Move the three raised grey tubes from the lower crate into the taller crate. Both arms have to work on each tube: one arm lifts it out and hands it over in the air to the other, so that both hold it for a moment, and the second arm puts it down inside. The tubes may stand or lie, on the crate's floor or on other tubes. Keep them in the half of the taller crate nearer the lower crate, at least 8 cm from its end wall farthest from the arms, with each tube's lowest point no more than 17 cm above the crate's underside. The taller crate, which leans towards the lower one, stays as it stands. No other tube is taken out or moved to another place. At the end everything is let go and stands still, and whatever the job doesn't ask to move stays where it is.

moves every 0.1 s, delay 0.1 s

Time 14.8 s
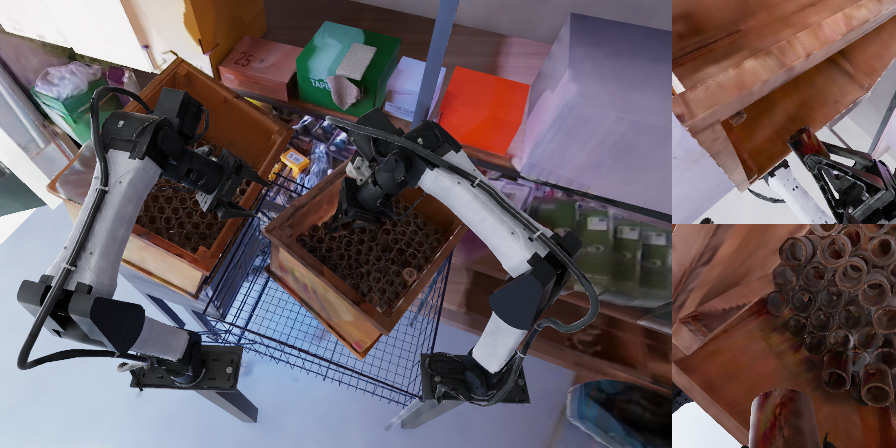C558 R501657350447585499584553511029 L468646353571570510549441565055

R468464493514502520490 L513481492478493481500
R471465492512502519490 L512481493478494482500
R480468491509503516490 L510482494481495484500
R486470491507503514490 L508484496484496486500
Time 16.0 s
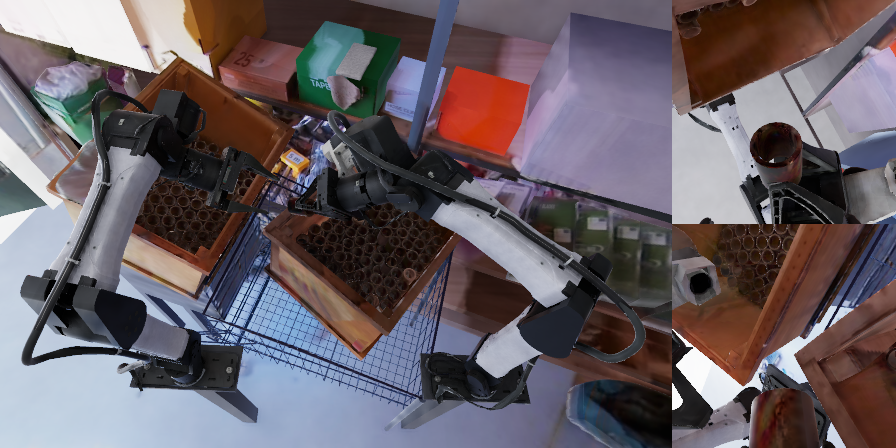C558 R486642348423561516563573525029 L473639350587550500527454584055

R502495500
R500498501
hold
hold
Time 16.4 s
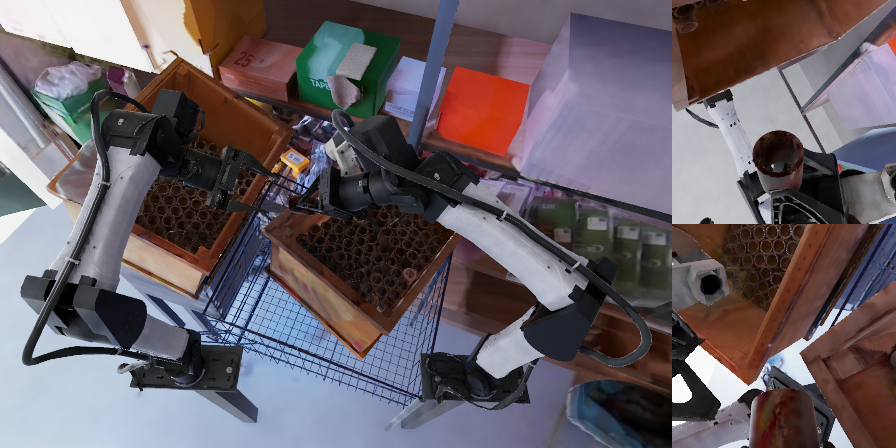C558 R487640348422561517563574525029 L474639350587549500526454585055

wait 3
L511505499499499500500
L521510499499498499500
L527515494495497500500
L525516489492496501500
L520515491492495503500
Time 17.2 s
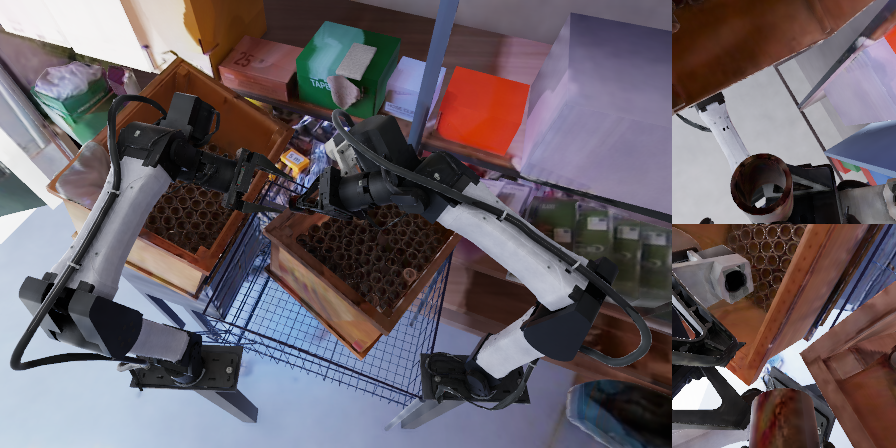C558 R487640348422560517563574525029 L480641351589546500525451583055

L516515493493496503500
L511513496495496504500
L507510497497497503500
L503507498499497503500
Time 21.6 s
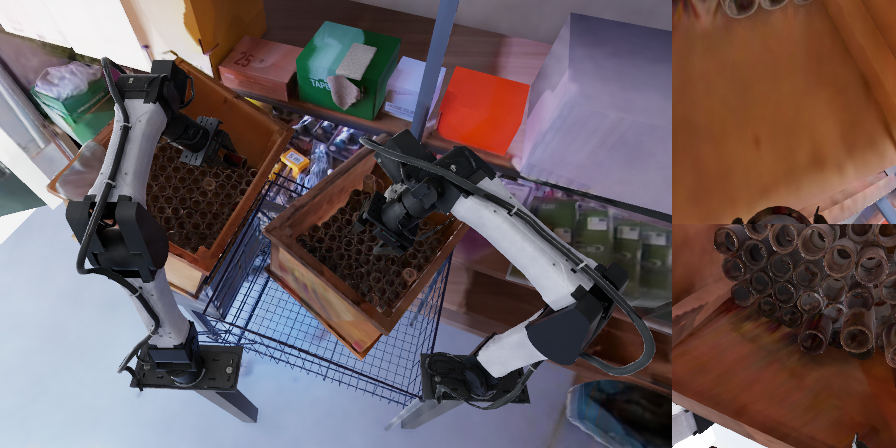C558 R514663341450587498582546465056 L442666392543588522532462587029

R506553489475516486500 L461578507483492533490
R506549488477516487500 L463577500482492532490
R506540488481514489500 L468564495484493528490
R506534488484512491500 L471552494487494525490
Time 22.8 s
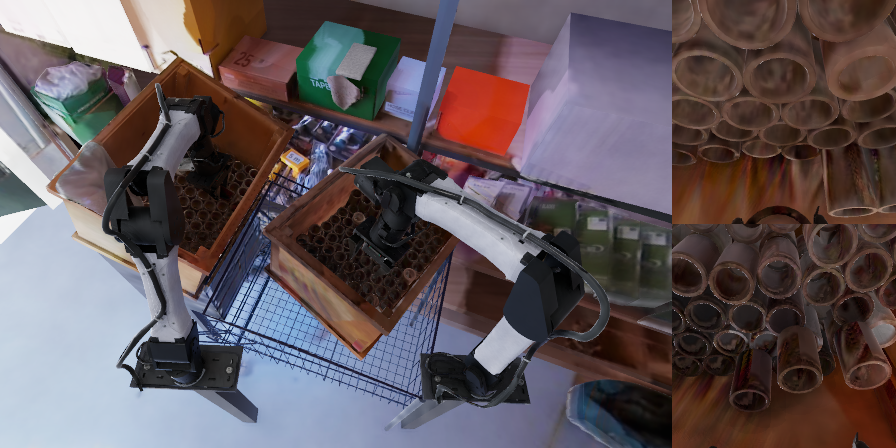C558 R517685339465592481577516438056 L428697394502600500533499594029

R501502496 L497503500
R500501498 L499503500
L500502500
hold
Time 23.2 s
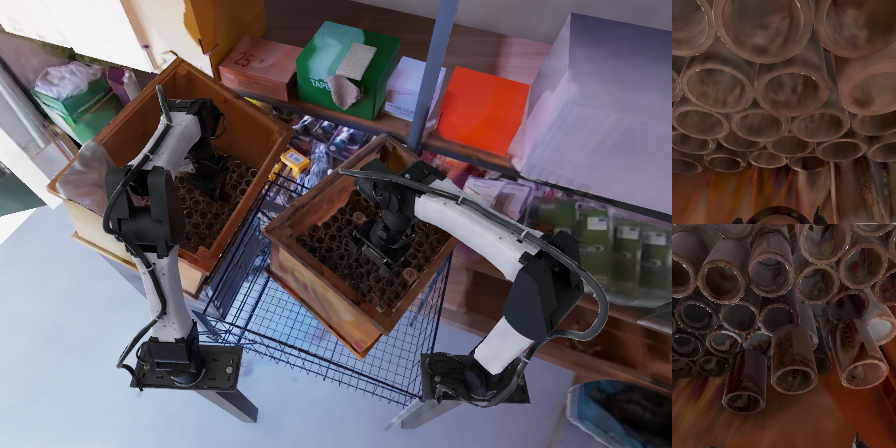C558 R517686338465591479576514437056 L426698393499600499532502595029

hold
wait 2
R491502500497510502509 L501506499
R481504500494520504509 L502512498
R473508498491526506505 L503515497
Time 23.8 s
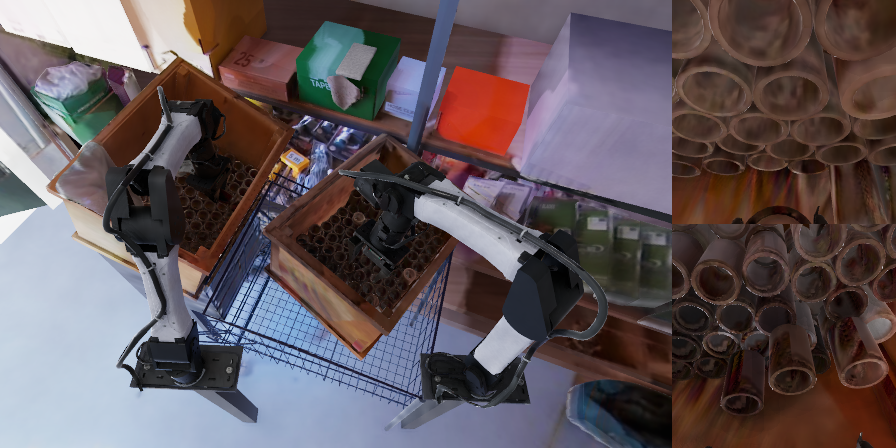C558 R516687338464591479573513433062 L426700393499600499532502595029

R471509495490528506500 L503513497
R476511493491523505500 L503511497
R481510493493518503500 L503510497
R486508494496511502500 L503509497
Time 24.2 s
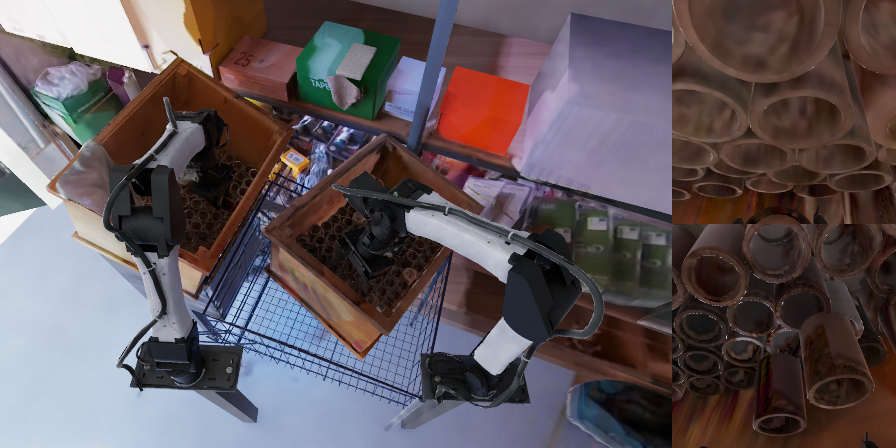C558 R508693336455587481555511417064 L427706392499600497532503595029

R488508496498506502500 L503508498
R490508497499503502500 L503506499
R490509498 L503505499
R491510498 L503504499
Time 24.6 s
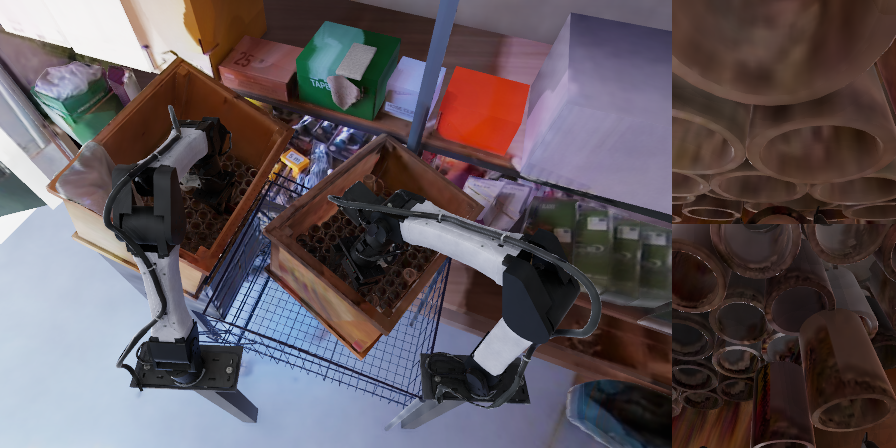C558 R505697335453586482549509413064 L427710392499600497532503595029

R492510497 L502504499
R493508498 L502502499
R494505499 L501502499
R495503500 L499502498
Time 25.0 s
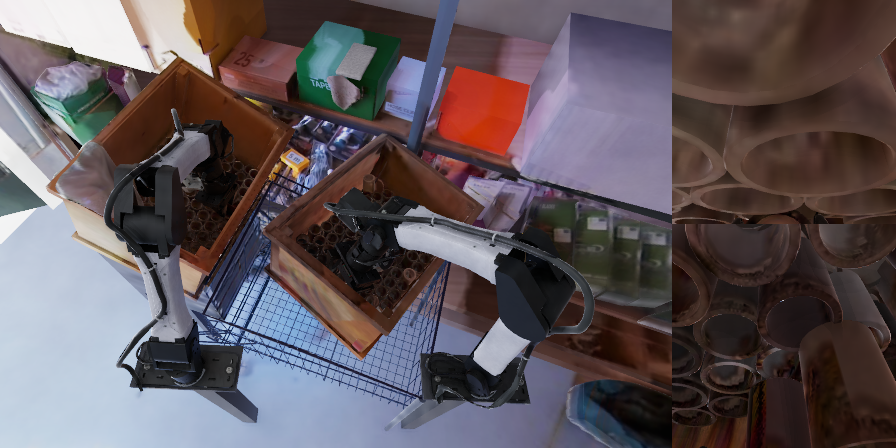C558 R503700334453586481549508413064 L428712392499600498533502594029

R496501500 L498501498
R496500500 L498501497
R496499501 L498501498
R496499501 L499500498
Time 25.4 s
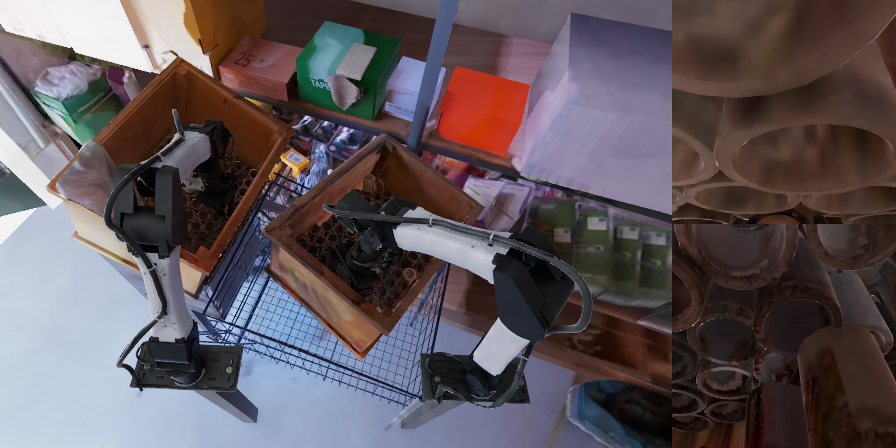C558 R503701334453586481549508413064 L429712392499600499533502594029

R498499501 L499501498
R498499501 L499501498
L499500498
L500500498
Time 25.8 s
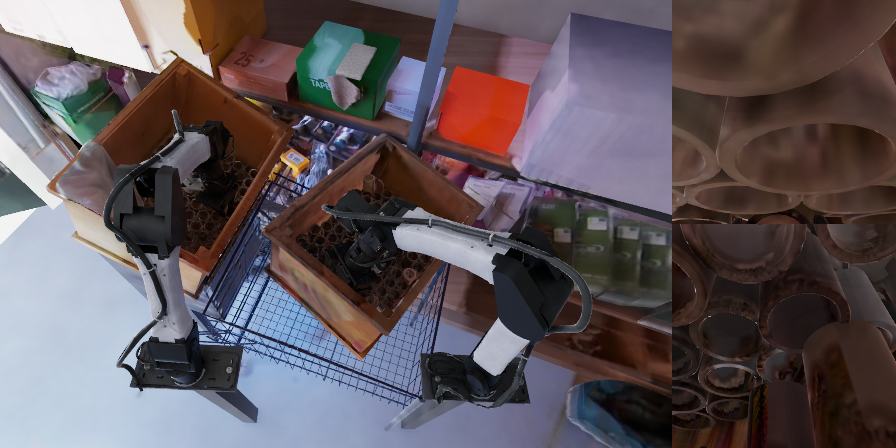C558 R502701334452586481549509413064 L429712392499600499533501594029

L500500498
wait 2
R500500501501500500460 L500500499500500501517
R500500501501500500460 L500500499500500501517
R500500500501500500460 L499498500500500501515
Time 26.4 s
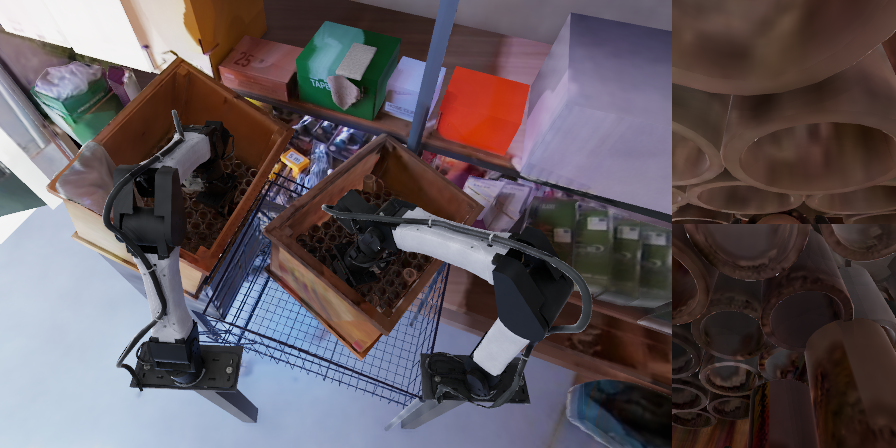C558 R502701334452586482549509413036 L429712391499600499533501594037

R501501500500500499472 L498496502
R501500500500501499473 L498491503
R501500500500501500473 L498487504
R503497501 L498479504
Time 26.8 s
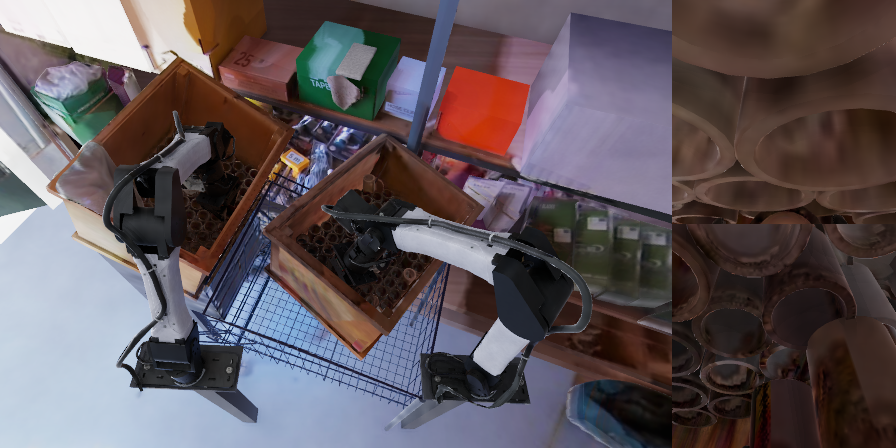C558 R502700334452586482549509413028 L429713390499600497533503594045

R504493501 L499471508503500500500
R507488502 L501460514506500498500
R509482504 L503453519509500497500
R511473507 L508441519512501492510
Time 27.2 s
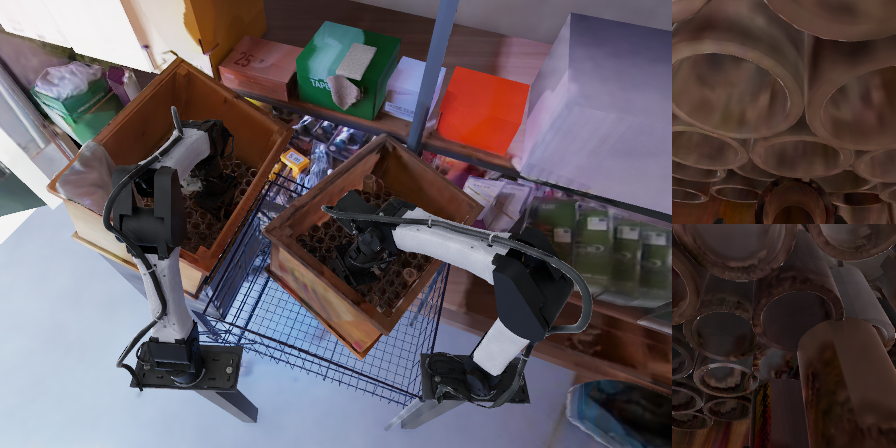C558 R502701333453586481549508413028 L428709387498600492533508594045

R510464511504499503490 L512430518516502486510
R508452515509496506490 L517421516520503480505
R507445516512494509490 L521415513523505476500
R507437517519488511490 L524413509524507475500
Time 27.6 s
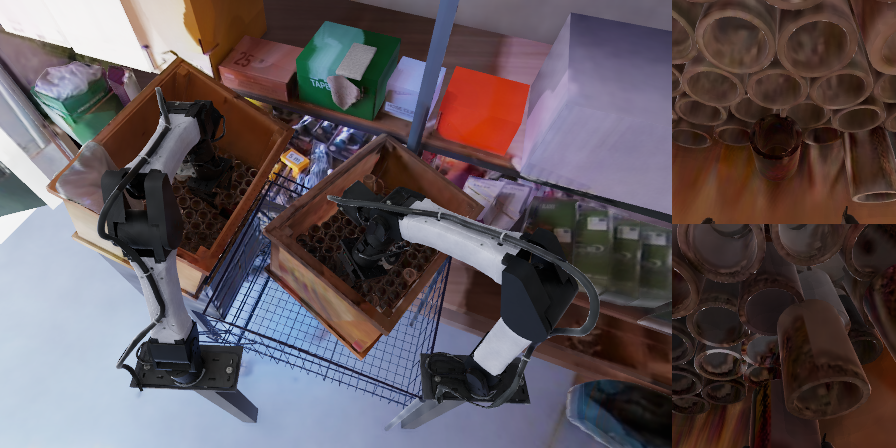C558 R507696333456587478549503413028 L429697390505600498532501595054

R507431516525483513490 L526414504524509475500
R507429513529479513490 L528415498524510474500
R509430511531477512490 L530415492523511474500
R507437510532476511490 L537422482519511474500
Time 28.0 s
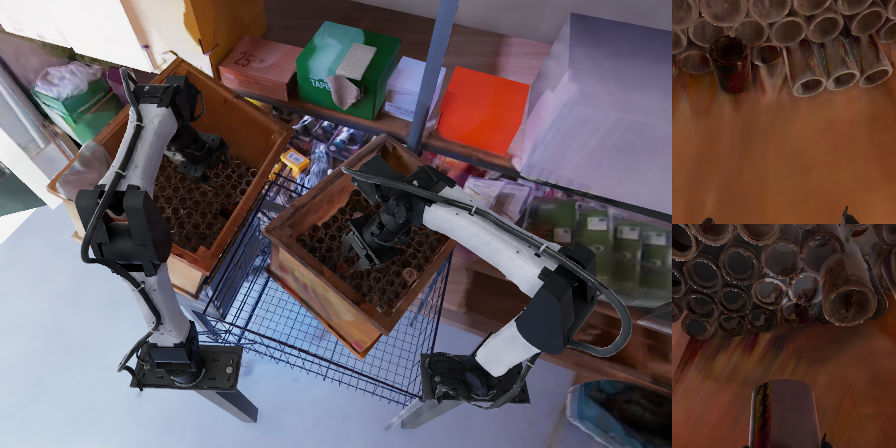C558 R509675337449585488560525424028 L436675390528595516533475591054

R503443510532476510490 L544429475516512473500
R493453512532476510490 L549439466511511473500
R484460514531476510490 L551447459506511473500
R477464516531476510490 L553455451500512473500
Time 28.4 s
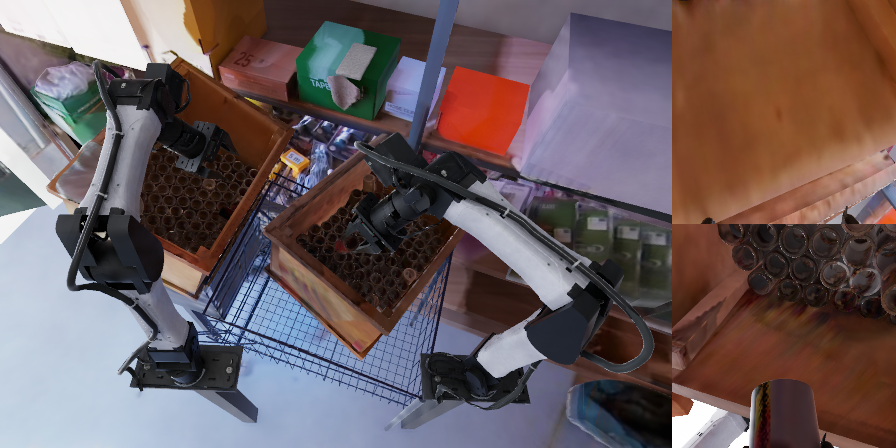C558 R507661341441581499570551450028 L446659383549584524532458585054

R473465514531476510490 L550458449497511472500
R470467513531476509490 L547458447496510472500
R470470512530477508490 L544456445495510472500
R472470510528479507490 L539456445495510473500
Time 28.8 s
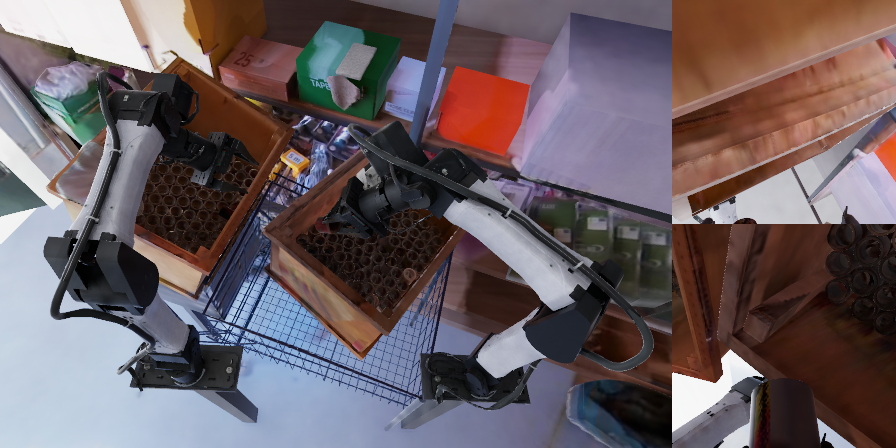C558 R497651345431572507570569484028 L460652369567572514530456585054

R474470509527481506490 L534458447495510474500
R479472507524484506490 L527463455495508477500
R482475505521486505490 L522466461496507480500
R490481503515491503490 L515471474498505485500
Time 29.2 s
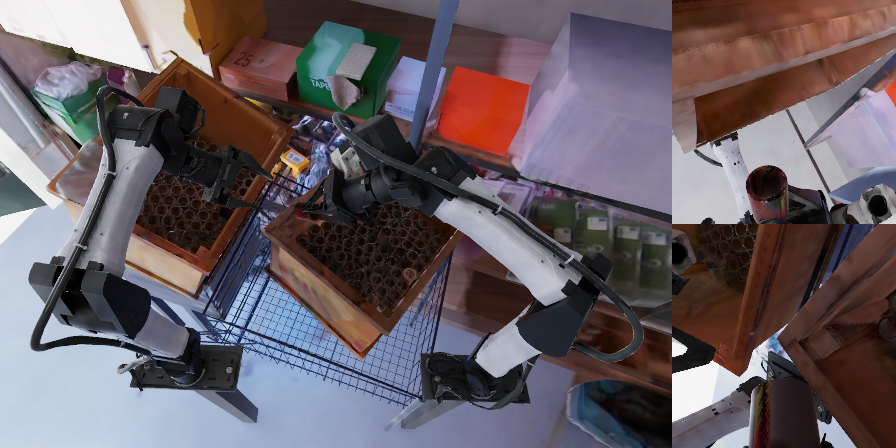C558 R489644347425565510566574513028 L469646355581559504528457586054

R494485502510494502490 L510476483500504488500
R497487502507497502490 L507480489501503491500
R498487503506498502490 L506482490502503492500
R498488503505498502490 L505482491502503493500
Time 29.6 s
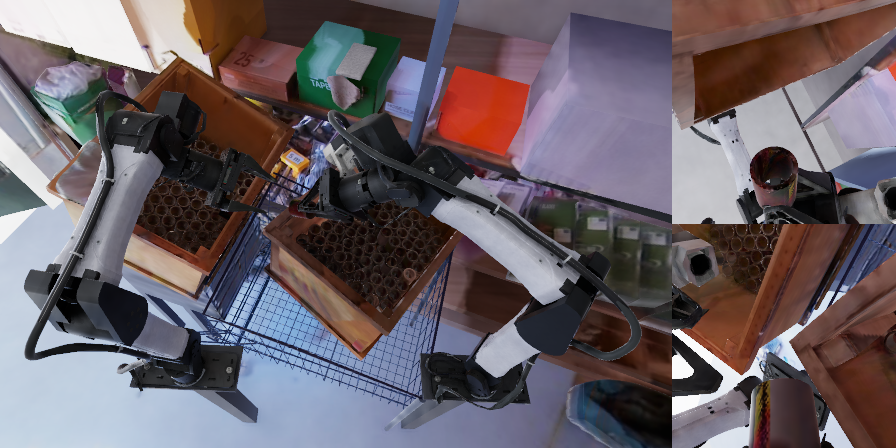C558 R487643347424564511564574521028 L472643352584554501526457586054

R498487502505498503490 L505483491502503493500
R499490501503499502490 L504484492503502494500
R500494501 L503487495504502496500
R500496500 L502491497503501498500
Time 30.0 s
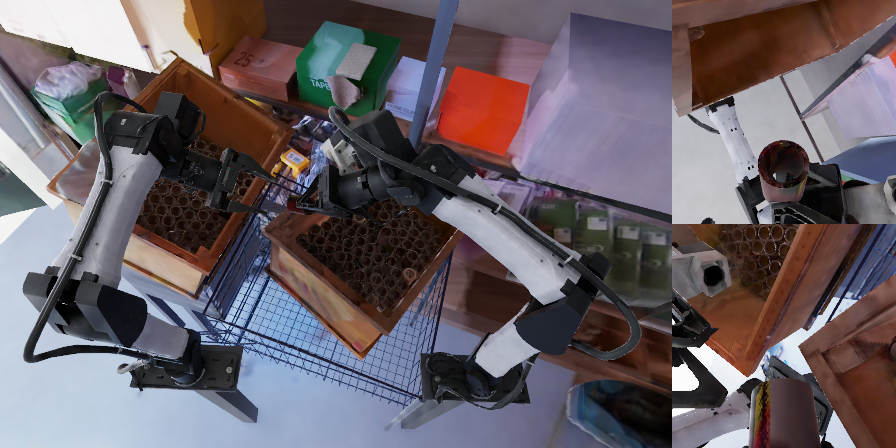C558 R486640348422562512563574524028 L473641350586550500526457586054

L501495500
L500496502
L500497501
hold
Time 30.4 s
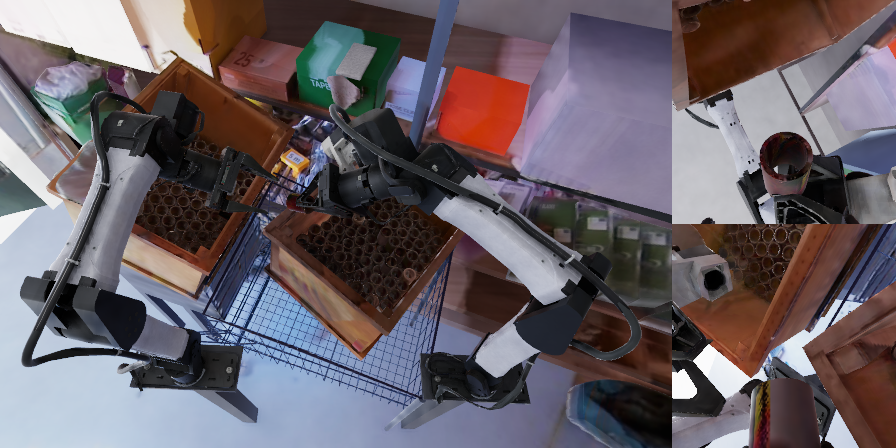C558 R486640348422561512562574525028 L473639349587549500526455585054

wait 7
L499501501
L499501501
L510507501
L520512501499500500500
L524518498496499500500
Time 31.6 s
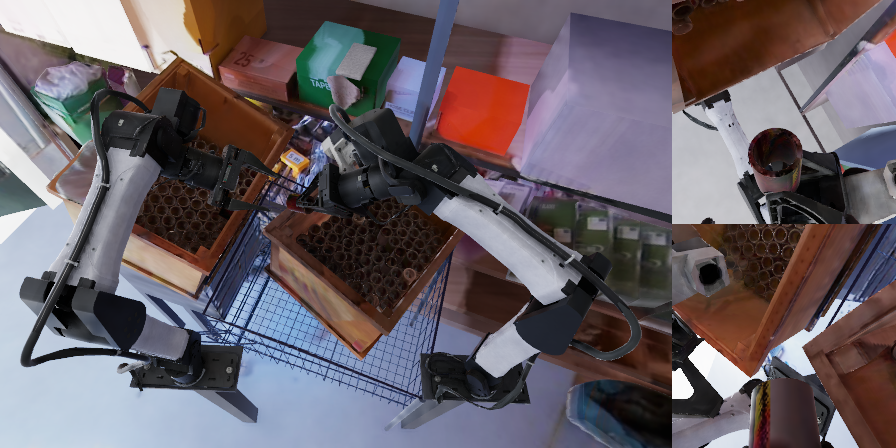C558 R486640348422562512562574525028 L474638350587549501526452584054

L522522495491497501500
L517522496491496502500
L513520497491496503500
L508518498492496503500
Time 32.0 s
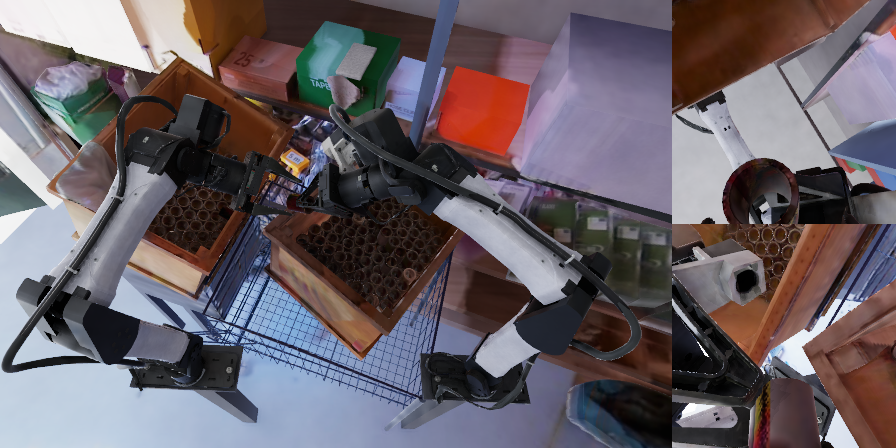C558 R486640348422562512562574525028 L484641350589546500527450582054

L505516499494497503500
L502513499495497502500
L500511500497498502500
L498510499498498502500
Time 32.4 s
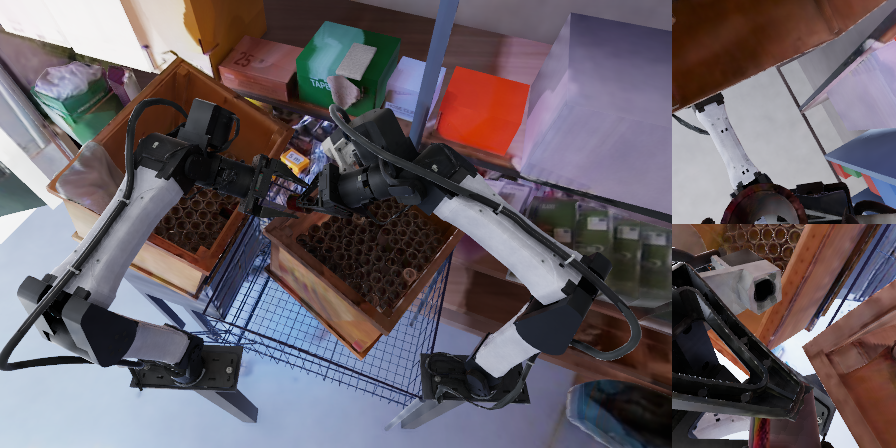C558 R486640348422562512563574524028 L486643350588547499526453585054

L498510499
L498510499
L499510499
L499508499
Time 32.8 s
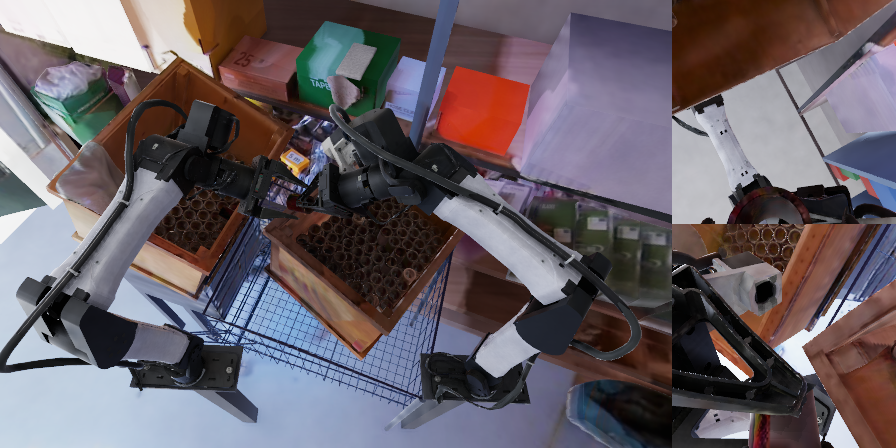C558 R486640348422562512563574524028 L486644350588548500525454585054

L499505500
hold
hold
hold
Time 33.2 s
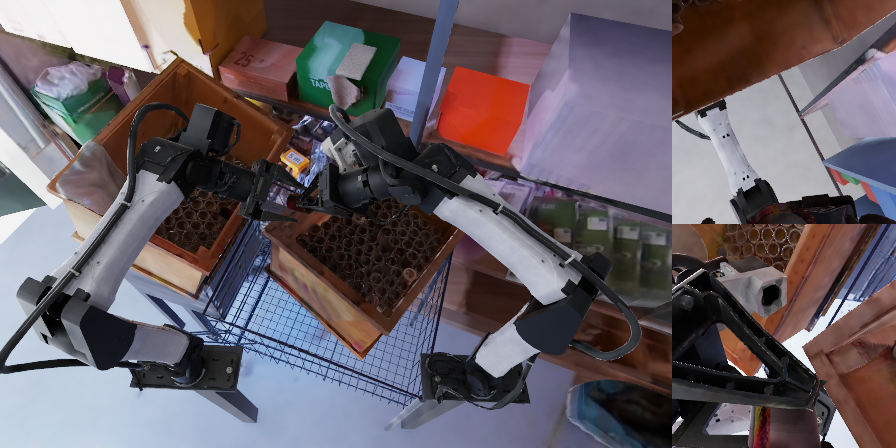C558 R486640348422562512563574524028 L486646349587549500525455586054

L500500500500500500460
L500500500500500500460
L500500500500500500466
L500500500499500500473
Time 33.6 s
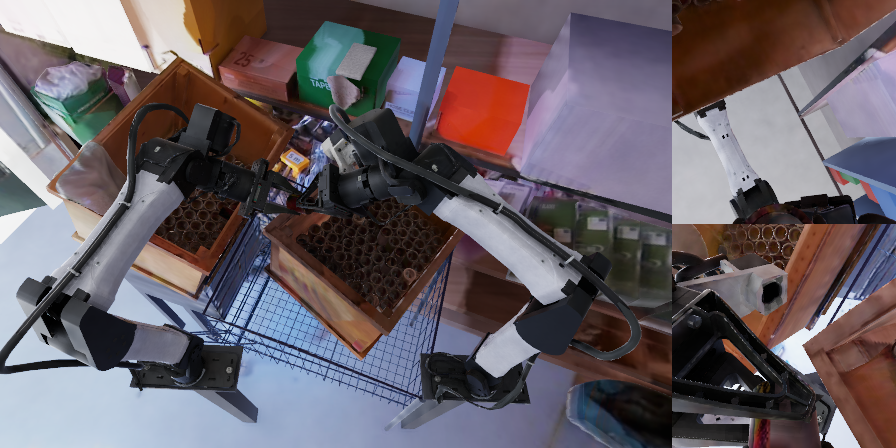C558 R486640347422562512562574524028 L486646350587549500525455586028

L500500500499500500473
L500500500500501500473
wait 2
R501500501501500500535
R501499501501500500535
R502498500501500500528
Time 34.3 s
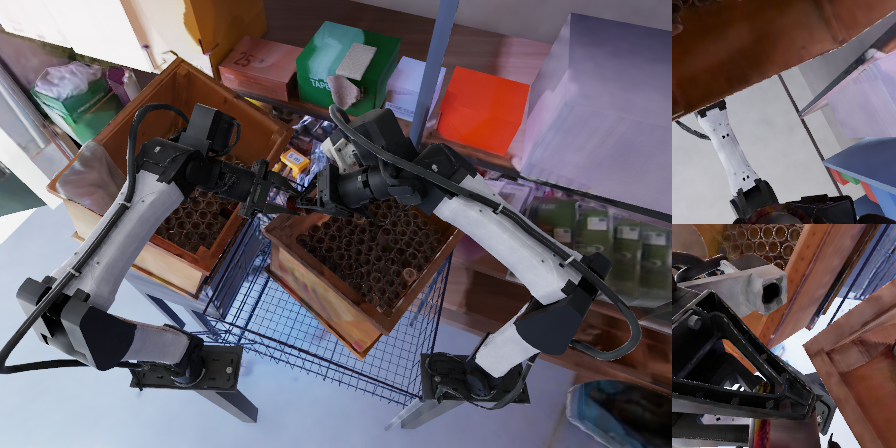C558 R486640348422562512562574524047 L486646349587549500525455586028

R503497499 L501499501
R510492498
R517487496 L501498501
R528485493500499498500 L488495505501499501490
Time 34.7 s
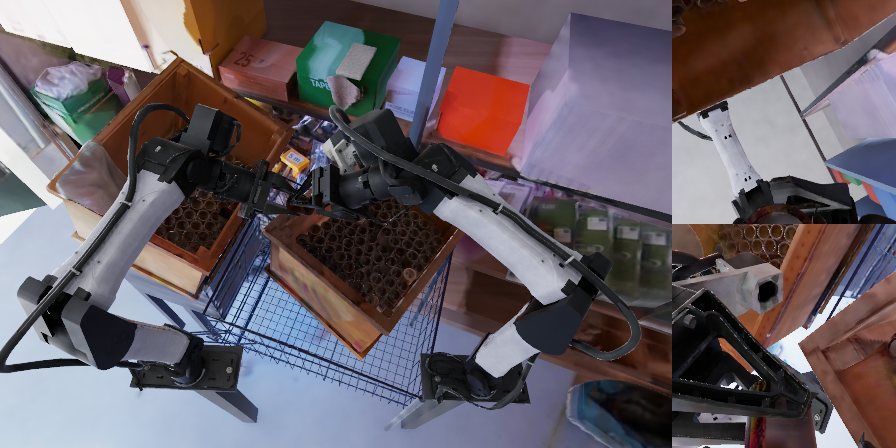C558 R487641347424563511564573523062 L486646349587549499526455586028

R536482490500498496500 L475491510502497502490
R533492489498496494494 L461494529510494508490
R528507491497496491493 L454499544518492513490
R520519491495494490500 L448511551520492519490
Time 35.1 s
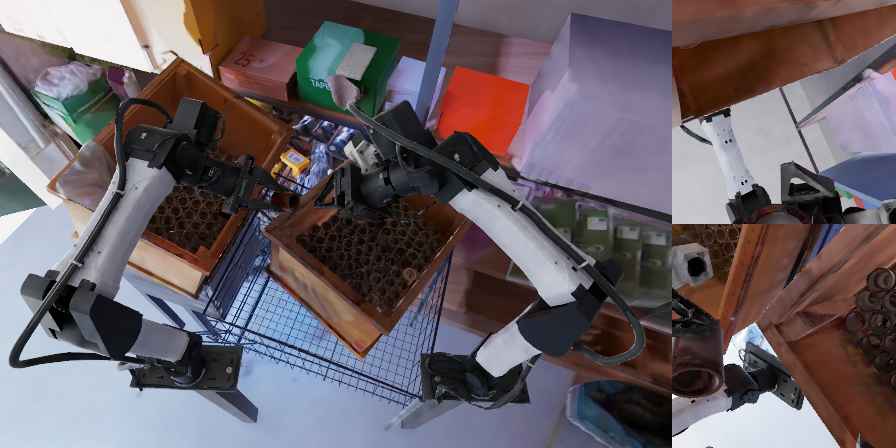C558 R498642346431572508572567518058 L477646353584554503523459588028

R518526491494494488500 L443521552519491525490
R517530492492494487500 L437524547517492528490
R518534492491494486500 L433524543515492530490
R519535492490494485500 L430527537510493532490
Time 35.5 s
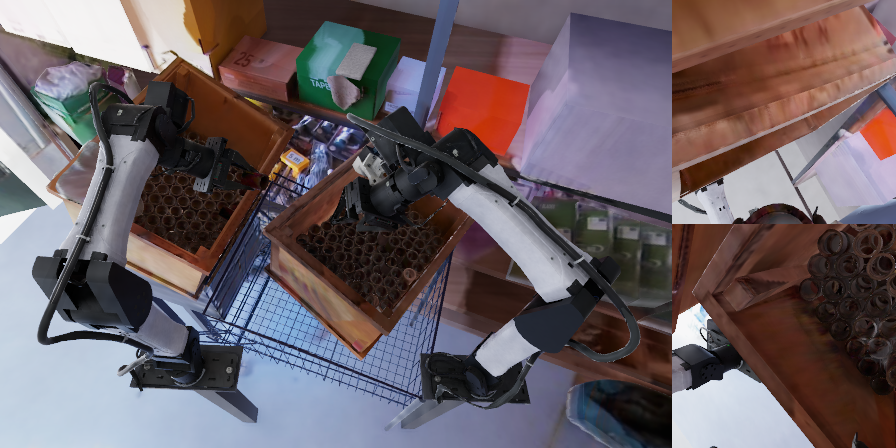C558 R504649343440580500579559516056 L461650367572567518523452585028

R520536490490494485500 L429531533506494533490
R517539491489494484500 L438546527497495532490
R514541492489494484500 L448558523491494531490
R508546493488495484500 L458568516486494531490
